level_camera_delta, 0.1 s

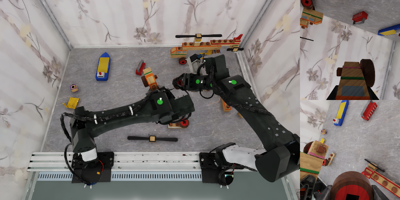R 110 627 410, -70 60 39, 71 63 31, 51. L 6 619 377, -17 46 87, -93 22 -30, 31. Camera 879, -2 88 47, 100 2 0

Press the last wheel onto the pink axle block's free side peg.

R469457503501496517459 L504475491527501495469
